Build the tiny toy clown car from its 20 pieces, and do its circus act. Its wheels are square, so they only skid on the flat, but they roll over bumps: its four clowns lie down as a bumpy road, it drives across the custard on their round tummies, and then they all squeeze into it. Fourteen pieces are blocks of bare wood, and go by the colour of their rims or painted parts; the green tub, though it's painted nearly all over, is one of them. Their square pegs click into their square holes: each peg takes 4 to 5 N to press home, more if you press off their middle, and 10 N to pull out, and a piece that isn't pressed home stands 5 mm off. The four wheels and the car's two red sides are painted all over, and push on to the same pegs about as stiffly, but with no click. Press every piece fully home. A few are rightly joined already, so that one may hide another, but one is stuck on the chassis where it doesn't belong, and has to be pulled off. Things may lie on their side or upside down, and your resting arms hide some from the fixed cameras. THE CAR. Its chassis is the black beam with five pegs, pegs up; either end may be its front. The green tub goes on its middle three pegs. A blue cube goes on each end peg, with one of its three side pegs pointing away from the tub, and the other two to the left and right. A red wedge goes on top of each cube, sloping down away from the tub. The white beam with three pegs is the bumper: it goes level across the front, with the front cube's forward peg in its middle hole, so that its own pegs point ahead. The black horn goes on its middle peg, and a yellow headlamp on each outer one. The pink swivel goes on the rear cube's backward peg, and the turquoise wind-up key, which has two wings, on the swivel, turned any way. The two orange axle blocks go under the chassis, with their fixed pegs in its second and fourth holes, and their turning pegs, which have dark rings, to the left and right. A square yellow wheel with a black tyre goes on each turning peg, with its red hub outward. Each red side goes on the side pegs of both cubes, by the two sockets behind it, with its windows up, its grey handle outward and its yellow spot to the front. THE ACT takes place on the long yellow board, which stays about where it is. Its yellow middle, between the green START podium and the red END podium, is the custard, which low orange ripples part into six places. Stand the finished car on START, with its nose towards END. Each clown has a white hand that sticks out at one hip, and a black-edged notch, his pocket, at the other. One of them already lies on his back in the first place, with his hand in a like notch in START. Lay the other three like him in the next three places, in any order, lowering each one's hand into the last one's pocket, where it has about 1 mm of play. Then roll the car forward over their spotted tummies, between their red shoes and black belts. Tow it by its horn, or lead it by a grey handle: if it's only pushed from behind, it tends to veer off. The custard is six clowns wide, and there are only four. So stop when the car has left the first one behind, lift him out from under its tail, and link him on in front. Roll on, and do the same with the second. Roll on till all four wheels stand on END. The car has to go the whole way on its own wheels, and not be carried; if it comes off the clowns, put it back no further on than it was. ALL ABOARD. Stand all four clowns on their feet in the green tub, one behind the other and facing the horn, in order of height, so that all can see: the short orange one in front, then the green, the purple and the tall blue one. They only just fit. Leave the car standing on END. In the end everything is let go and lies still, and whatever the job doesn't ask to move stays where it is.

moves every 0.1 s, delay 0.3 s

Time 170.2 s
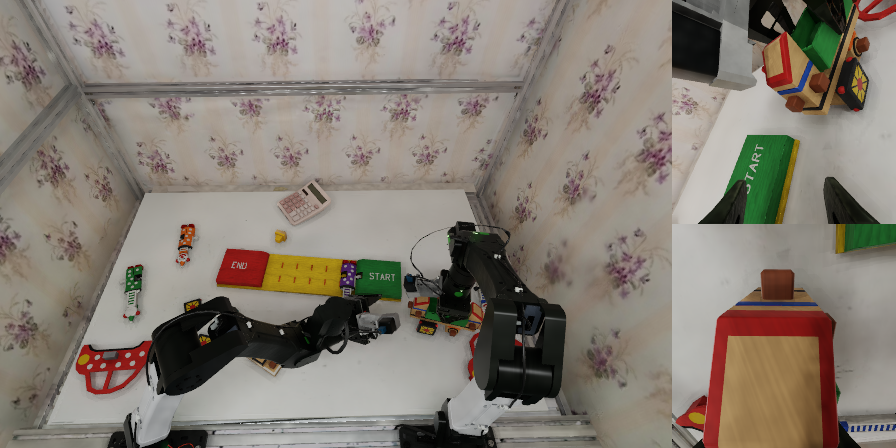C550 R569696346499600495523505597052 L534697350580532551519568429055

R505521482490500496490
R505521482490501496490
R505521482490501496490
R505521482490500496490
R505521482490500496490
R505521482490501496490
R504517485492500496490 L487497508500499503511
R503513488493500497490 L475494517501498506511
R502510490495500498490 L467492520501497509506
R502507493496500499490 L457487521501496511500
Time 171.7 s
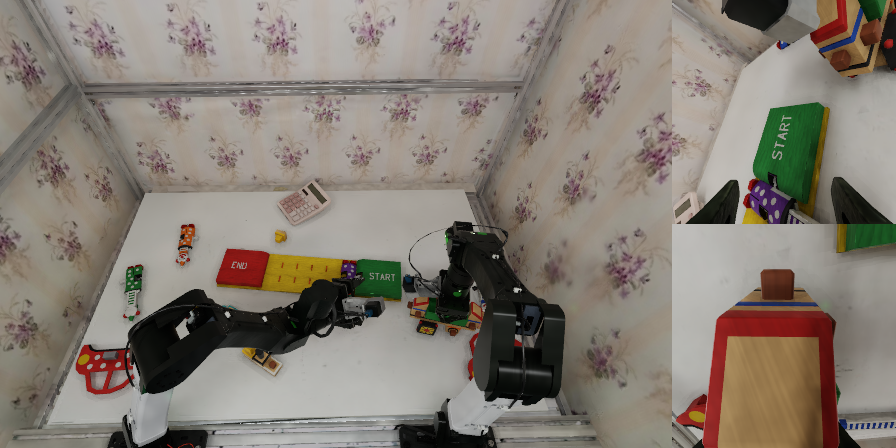C550 R569696346501600495523504597052 L522693360573537557517571432065

R499481498 L463503497497501512500
R487484495497501504490 L463502494497501511500
R474486491494502507490 L460503492496501512500
R464484491493504511490 L451502493496501513500
R470490492494504510490 L461500495497501510500
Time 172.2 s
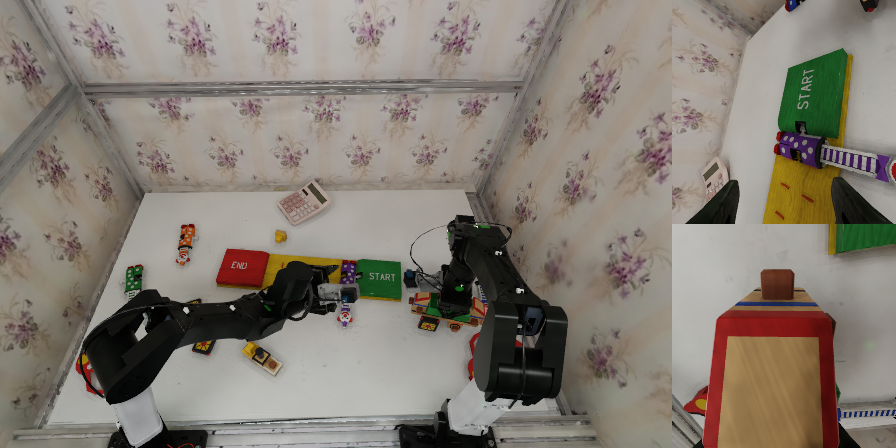C550 R569692347501600495523505597052 L506689365565546560511573433065

R468493490492506512490 L462501491496501510500
R463495489490507513490 L460505486495502511500
R455493490489507515490 L451507484494501513500
R463495492491506513490 L461505487495501510500
R463495491490507513490 L463505484495502509500
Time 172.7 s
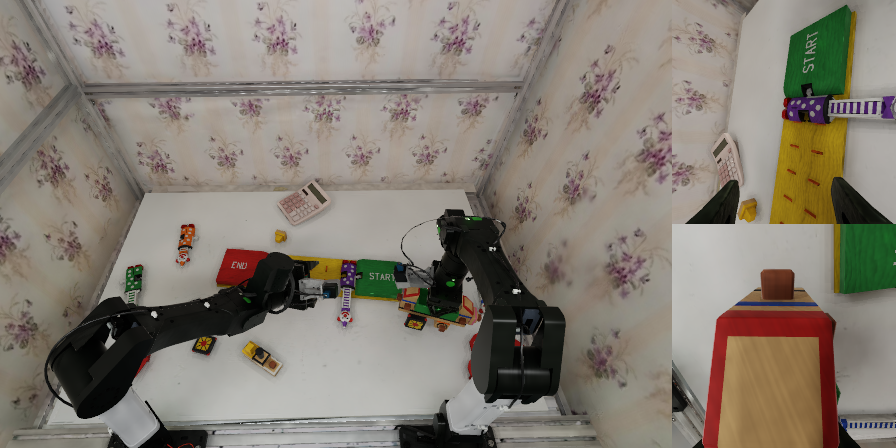C550 R558686345491599490525512596052 L492688366558554561504573431065

R461495490488507514490 L461509480493502510500
R454494491487508516490 L452510477492501511500
R462496492490506514490 L463507481494501509500
R462497491488507514490 L465508477493502509500
R460497490487508514490 L463512473492503509500
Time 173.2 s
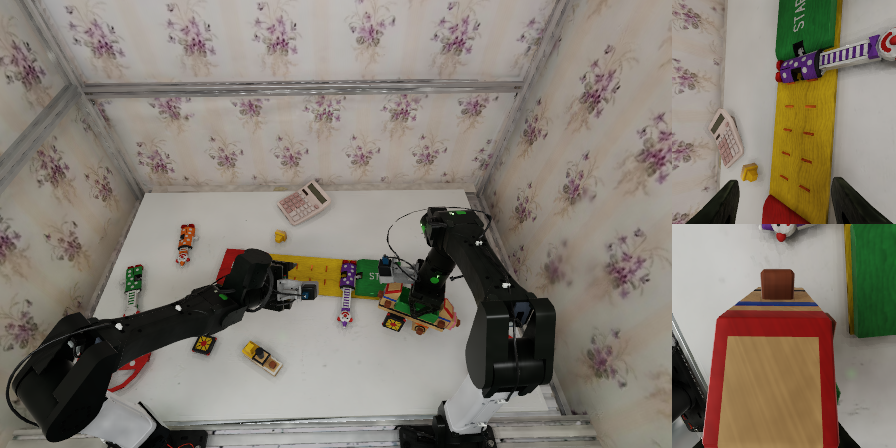C550 R546684344479596484527521594052 L478687365551561561499571430065

R453498490485508515490 L454513469491502510500
R461497492488506512490 L465511474492502508500
R461498493487507512490 L468511471492503508500
R459499493485508512490 L466516468490503509500
R454501492483508514490 L458517463489502510500
